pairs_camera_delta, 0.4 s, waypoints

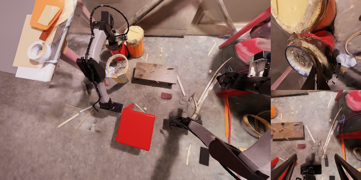R 457 -50 384, 21 -29 93, 97 20 -15, 93. L -165 -407 673, 7 -27 96, 9 96 26, 5. Camera 730, -11 -19 -98

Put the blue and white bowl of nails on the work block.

R: position x=+0 y=+0 z=+0 | L: position x=-2 y=-8 z=-30 rotation rx=+0.4 ry=-0.2 rz=-0.1 grip=-5
